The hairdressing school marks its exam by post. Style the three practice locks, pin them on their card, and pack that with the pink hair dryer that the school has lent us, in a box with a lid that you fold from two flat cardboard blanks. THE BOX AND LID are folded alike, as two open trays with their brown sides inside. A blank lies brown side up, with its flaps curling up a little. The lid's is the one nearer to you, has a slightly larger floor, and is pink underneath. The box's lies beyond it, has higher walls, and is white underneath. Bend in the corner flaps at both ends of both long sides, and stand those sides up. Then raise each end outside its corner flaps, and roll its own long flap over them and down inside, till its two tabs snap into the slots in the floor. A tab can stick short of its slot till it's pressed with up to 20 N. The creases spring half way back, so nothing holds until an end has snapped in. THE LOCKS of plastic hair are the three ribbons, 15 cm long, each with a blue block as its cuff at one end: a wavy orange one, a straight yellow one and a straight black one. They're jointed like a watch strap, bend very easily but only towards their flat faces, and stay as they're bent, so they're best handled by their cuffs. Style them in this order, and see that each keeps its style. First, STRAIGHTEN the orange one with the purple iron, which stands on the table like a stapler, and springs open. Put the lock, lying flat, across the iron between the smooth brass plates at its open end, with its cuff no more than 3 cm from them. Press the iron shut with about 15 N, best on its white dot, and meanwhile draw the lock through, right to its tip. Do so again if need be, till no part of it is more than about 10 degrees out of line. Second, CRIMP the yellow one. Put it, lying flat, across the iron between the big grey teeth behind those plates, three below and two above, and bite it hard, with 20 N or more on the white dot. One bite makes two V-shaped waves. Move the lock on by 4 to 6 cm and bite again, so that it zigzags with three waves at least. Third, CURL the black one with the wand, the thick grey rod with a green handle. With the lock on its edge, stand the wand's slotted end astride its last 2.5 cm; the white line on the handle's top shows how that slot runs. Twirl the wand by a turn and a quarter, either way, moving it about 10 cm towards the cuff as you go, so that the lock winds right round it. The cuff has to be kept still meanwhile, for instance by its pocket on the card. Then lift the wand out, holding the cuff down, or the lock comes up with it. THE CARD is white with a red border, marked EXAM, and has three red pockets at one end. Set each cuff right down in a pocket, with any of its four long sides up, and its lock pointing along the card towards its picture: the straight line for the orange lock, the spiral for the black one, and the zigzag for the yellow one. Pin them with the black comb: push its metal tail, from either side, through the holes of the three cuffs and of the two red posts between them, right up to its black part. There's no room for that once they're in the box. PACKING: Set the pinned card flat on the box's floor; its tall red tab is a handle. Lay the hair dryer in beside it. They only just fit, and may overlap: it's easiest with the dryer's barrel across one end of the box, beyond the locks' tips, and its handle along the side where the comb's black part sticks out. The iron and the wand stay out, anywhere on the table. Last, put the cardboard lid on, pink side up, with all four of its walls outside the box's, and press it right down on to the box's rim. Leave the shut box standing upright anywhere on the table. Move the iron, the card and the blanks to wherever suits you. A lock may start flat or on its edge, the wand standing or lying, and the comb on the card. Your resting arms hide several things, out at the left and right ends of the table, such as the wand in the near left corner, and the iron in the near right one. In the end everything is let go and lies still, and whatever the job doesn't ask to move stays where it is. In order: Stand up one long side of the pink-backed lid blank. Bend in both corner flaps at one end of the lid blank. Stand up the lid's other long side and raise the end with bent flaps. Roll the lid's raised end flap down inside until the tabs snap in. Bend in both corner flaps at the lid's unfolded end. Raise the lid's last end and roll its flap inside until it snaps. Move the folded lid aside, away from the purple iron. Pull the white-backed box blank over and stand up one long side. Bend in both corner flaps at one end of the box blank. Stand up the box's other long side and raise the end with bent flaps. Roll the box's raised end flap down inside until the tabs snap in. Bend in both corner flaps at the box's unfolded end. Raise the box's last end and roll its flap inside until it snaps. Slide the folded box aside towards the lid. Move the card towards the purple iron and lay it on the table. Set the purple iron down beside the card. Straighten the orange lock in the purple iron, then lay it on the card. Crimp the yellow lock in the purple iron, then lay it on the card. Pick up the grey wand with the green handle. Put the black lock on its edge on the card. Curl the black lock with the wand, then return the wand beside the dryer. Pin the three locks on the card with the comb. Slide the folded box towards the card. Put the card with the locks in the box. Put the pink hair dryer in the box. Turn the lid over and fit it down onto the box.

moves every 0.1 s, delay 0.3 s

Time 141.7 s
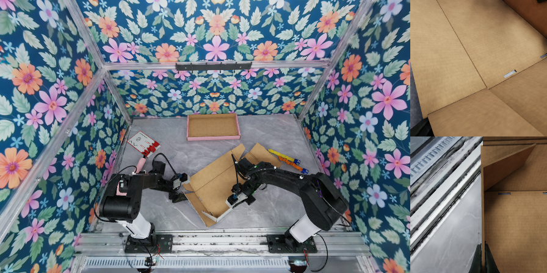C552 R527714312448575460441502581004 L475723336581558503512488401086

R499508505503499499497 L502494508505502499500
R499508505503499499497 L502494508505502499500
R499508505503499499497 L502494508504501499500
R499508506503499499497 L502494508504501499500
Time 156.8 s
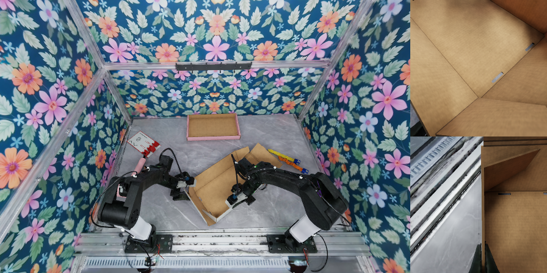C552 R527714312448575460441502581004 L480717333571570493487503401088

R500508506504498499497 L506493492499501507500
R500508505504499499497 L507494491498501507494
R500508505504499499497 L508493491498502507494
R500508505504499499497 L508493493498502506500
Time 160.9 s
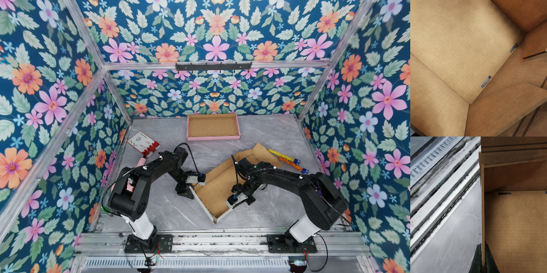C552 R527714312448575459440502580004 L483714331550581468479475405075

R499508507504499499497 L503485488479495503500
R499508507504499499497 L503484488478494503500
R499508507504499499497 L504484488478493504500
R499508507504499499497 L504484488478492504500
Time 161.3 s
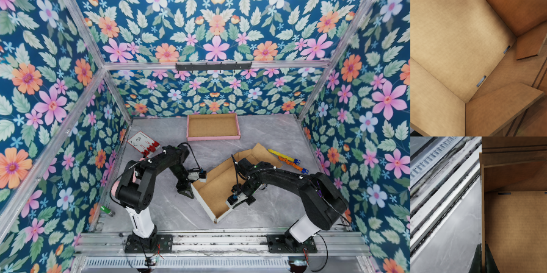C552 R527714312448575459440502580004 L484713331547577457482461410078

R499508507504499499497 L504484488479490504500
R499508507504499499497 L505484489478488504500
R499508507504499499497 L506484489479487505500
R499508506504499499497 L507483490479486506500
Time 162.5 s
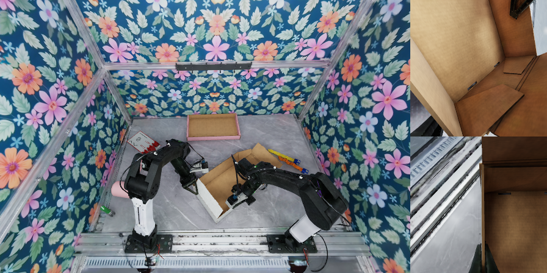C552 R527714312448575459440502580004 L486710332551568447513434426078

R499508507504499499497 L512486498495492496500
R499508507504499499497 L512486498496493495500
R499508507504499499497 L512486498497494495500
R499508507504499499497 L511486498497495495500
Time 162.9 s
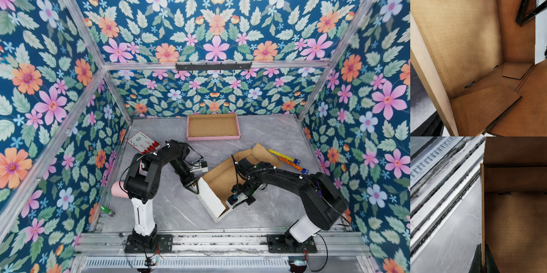C552 R527714312448575459440503580004 L486710331552568448524430433078

R499508507504499499497 L511485498497495494500
R499508507504499499497 L511485497497495494500
R499508507504499499497 L511485497497496494500
R499508507504499499497 L511485497497496494500
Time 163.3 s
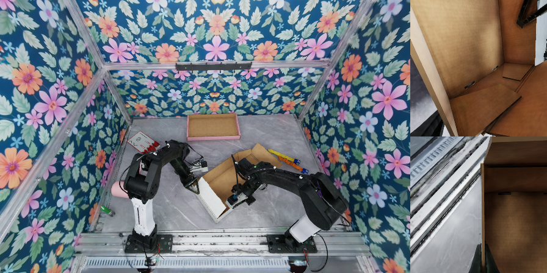C552 R527714312448575459440503580004 L486710332552568448525430433078

R499508507504499499497 L511485497498496494500
R499508507504499499497 L511485497498496494500
R499508507504499499497 L511485497497496494500
R499508507504499499497 L510486496499500494500
R499508507504499499497 L509486495501503493500
R499508507504499499497 L508487493502507492500
R499508507504499499497 L507488492503511492500
R499508507504499499497 L506488491504513492500
R499508507504499499497 L505489490504515493500
R499508507504499499497 L504491489504515494500
R499508507504499499497 L503493488503515495500
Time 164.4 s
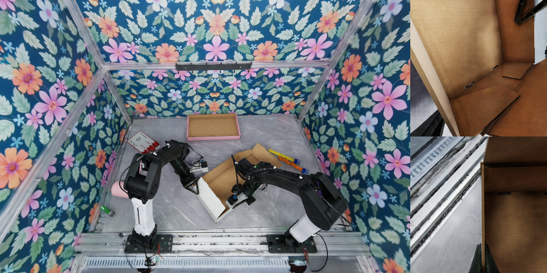C552 R527714312448575459440503580004 L486709331552568447518431430079

R499508507504499499497 L504494487502513495500
R499508507504499499497 L505494486500511496500
R499508507504499499497 L506494486498509497505
R499508507504499499497 L508493485497507498500
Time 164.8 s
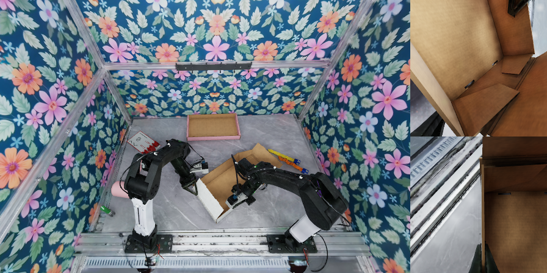C552 R527714312448575459440503580004 L485709331548569446506436423079

R499508507504499499497 L508493486496505498500
R499508507504499499497 L508493487495504498500
R499508507504499499497 L507492488495503498500
R499508507504499499497 L507492488495503498500
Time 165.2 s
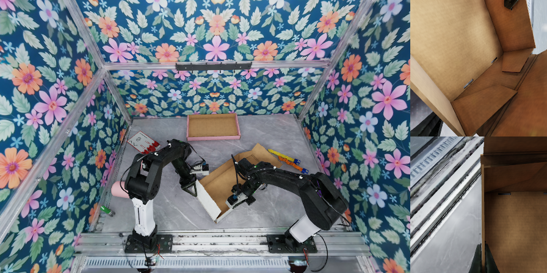C552 R527714312448575459440503580004 L485710330546570445503437422083

R499508507504499499497 L507493488495503498500
R499508507504499499497 L508493488495503498500
R499508507504499499497 L508493488495503498500
R499508507504499499497 L507492488495503498500
R499508507504499499497 L507492488495503498500
R499508507504499499497 L508492488495503498500
R499508507504499499497 L507492488495503498500
R499508507504499499497 L507492488495503498500
R499508507504499499497 L507493488495503498500
R499508507504499499497 L508493488495503498500
R499508507504499499497 L508492488495503498500
R499508507504499499497 L507492488495503498500
R499508507504499499497 L507493488495503498500
R499508507504499499497 L508493488495503498500
R499508507504499499497 L508492488495503498500
R499508507504499499497 L508492487495503498500
R499508507504499499497 L508492487495503498500
R499508507504499499497 L508492487495502498500
R499508507504499499497 L508492487494502498500
R499508507504499499497 L508492487494502498500
R499508507504499499497 L509492487494502498500
R499508507504499499497 L510491488491498499500
R499508507504499499497 L511490489489495500500
R499508507504499499497 L513490490487491501500
R499508507504499499497 L514489491486488501500
R499508507504499499497 L514489492486486500500
R499508507504499499497 L515489493487485500500
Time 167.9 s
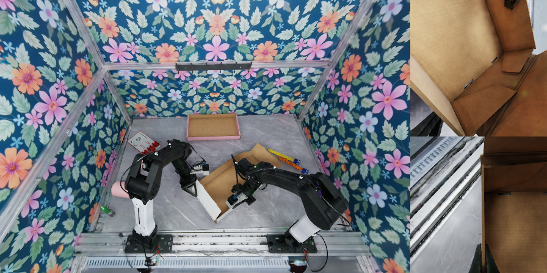C552 R527714312448575459440503580004 L486709330547570445506436423083

R499508507504499499497 L515489493488484499500
R499508507504499499497 L515490494489483498500
R499508507504499499497 L512490494492487498500
R499508507504499499497 L510489494494491498500
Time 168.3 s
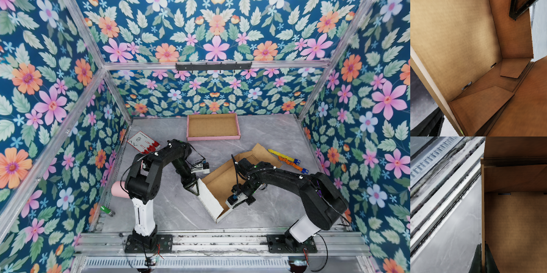C552 R527714312448575459440503580004 L488709330552567447518430431083

R499508507504499499497 L508489494495495498500
R499508507504499499497 L508489494496497497500
R499508507504499499497 L507489494496497497500
R499508507504499499497 L507489494496497497500
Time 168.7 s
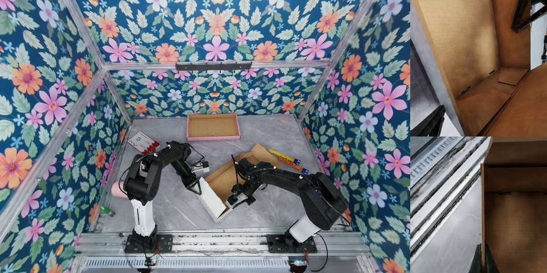C552 R527714312448575459440503580004 L488709330555566449524429434083

R499508507504499499497 L507489494496497497500
R499508507504499499497 L507489493497498497500
R499508507504499499497 L507489493497498497500
R499508507504499499497 L507489493497498497500
R499508507504499499497 L507489493497498497500
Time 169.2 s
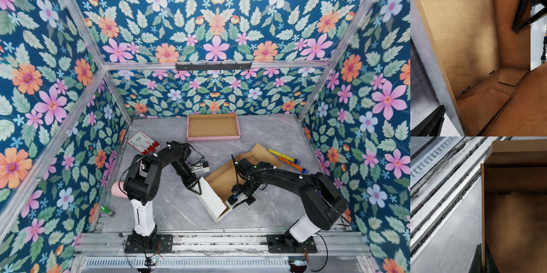C552 R527714312448575459440503580004 L488709331555566449524429434083

R499508507504499499497 L507489494497498497500
R499508507504499499497 L507489493497498497500
R499508507504499499497 L507490494497498497500
R499508507504499499497 L507490494497498496500
R499508507504499499497 L507490493497499496500
R499508507504499499497 L508490495498496497500
R499508507504499499497 L510491497499494497500
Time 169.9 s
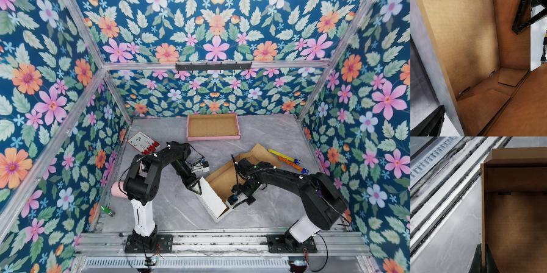C552 R527714312448575459440503580004 L489709331555566449525429435083

R499508507504499499497 L511492499501492498494
R499508507504499499497 L512492501502491498494
R499508507504499499497 L512494503503491499493
R499508507504499499497 L512494504505492499500
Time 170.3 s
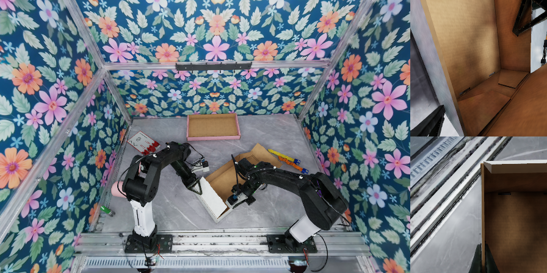C552 R527714312448575459440503580004 L489709331557567452528429435082

R499508507504499499497 L512496505507494500494
R499508507504499499497 L512498506509496500495
R499508507504499499497 L512499507511497501493
R499508507504499499497 L511501508512498501495
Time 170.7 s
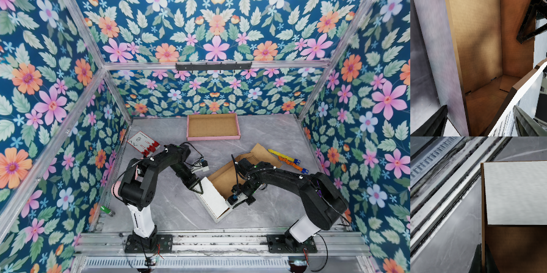C552 R527714312448575459440503580004 L490709331559569458535432436075

R499508507504499499497 L510500507510499501500
R499508507504499499497 L509499506507500500500
R499508507504499499497 L508500504505501499500
R499508507504499499497 L507500503505501499500
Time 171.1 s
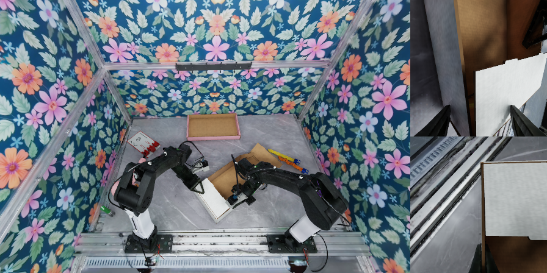C552 R527714312448575459440503580004 L491710332558574466540437433069

R499508507504499499497 L507500503505501499500
R499508507504499499497 L506500503505502499500
R499508507504499499497 L506500503505502499500
R499508507504499499497 L506499503505502499500
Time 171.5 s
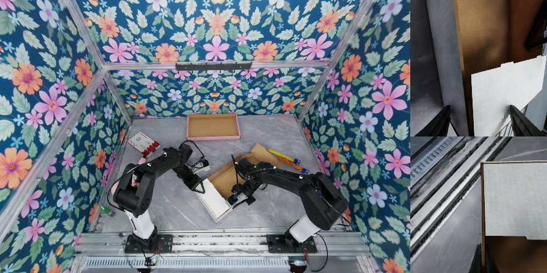C552 R527714312448575459440503580004 L491710332559574466541438433069

R499508507504499499497 L506499503505502499500
R499508507504499499497 L506500503505502499500
R499508507504499499497 L506500503505502499500
R499508507504499499497 L506500503504502499500
R499508507504499499497 L506499503505502499500
R499508507504499499497 L504498505509502504504
R499508507504499499497 L502497507514502509500
R499508507504499499497 L500496509518502514509
R499508507504499499497 L495495510519501517506
R499508507504499499497 L491496512519499519509
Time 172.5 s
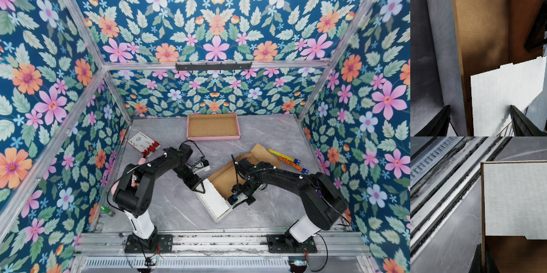C552 R527714312448575459440503580004 L492709333556577470541443429073

R499508507504499499497 L488497515520498520506
R499508507504499499497 L486498516518495521506
R499508507504499499497 L485497515516492521500
R499508507504499499497 L484498513512486520500
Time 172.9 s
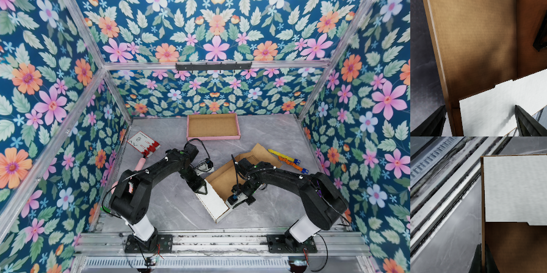C552 R527714312448575459440503580004 L493708333545587481545459421083

R499508507504499499497 L484498511509482518500
R499508507504499499497 L483498510507478517500
R499508507504499499497 L483498508505476516500
R499508507504499499497 L483498506504475516500
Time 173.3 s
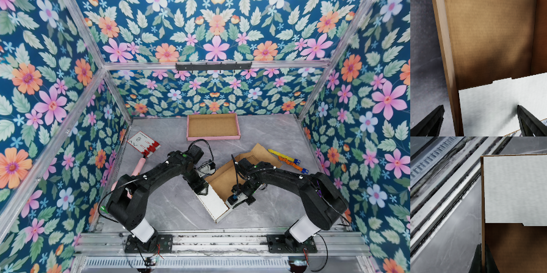C552 R527714312448575459440503580004 L492708333533594490557471423085

R499508507504499499497 L483498505503475515500
R499508507504499499497 L484498504502474514500
R499508507504499499497 L484497503501474513500
R499508507504499499497 L485497502501473512500
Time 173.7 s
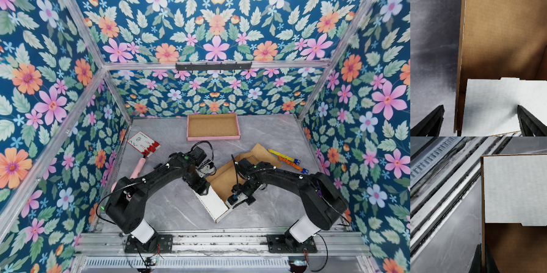C552 R527714312448575459440503580004 L490708332526596494572476434085

R499508507504499499497 L486497502501473511500
R499508507504499499497 L486497502501473511500
R499508507504499499497 L486497501501473511500
R499508507504499499497 L486497501501473510500
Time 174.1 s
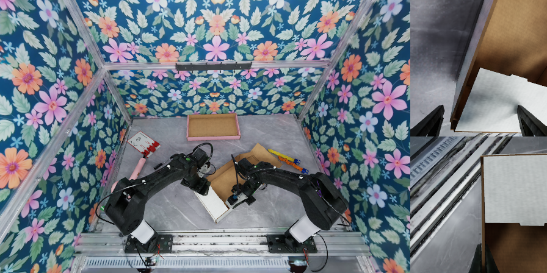C552 R527714312448575459440503580004 L489707330520598494587479456085

R499508507504499499497 L486497501501474510500
R499508507504499499497 L487497500502473509500
R499508507504499499497 L487497499502473508500
R499508507504499499497 L488497499503473508500
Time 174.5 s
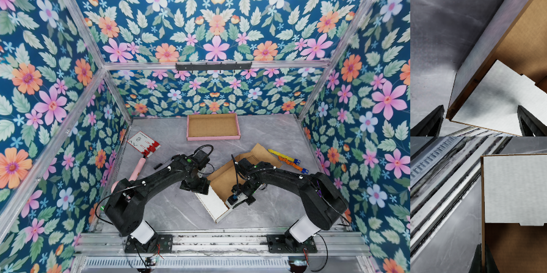C552 R527714312448575459440503580004 L488707328517598494595481475085

R499508507504499499497 L488498498504473507500
R499508507504499499497 L489499498504473507500
R499508507504499499497 L489499498504472506500
R499508507504499499497 L490500499504472506500
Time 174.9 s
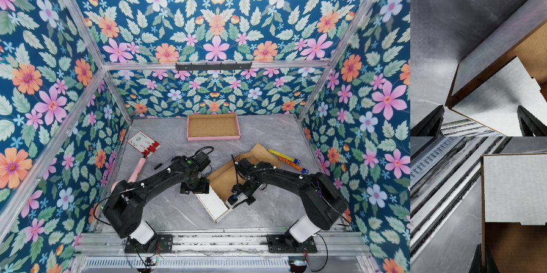C552 R527714312448575459440503580004 L488707325516599495599484501085

R499508507504499499497 L490500500504472506500
R499508507504499499497 L491501500504472507500
R499508507504499499497 L491501500504472507500
R499508507504499499497 L491501501504472507500
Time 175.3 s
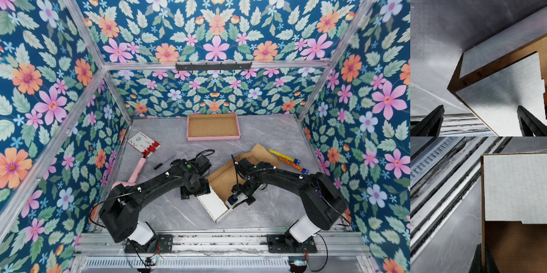C552 R527714312448575459440503580004 L488706323516599497596485525085

R499508507504499499497 L491501501505472506500
R499508507504499499497 L493502504506475505491
R499508507504499499497 L495503506507478503491
R499508507504499499497 L498504511509484501476
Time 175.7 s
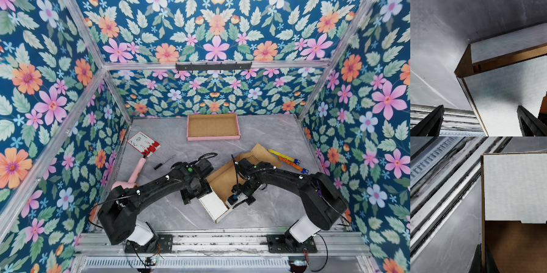C552 R527714312448575459440503580004 L490706320515599500588487546084

R499508507504499499497 L500505515510489499481
R499508507504499499497 L501506518511493498474
R499508507504499499497 L502508518510494499483
R499508507504500499497 L500513517505495506492
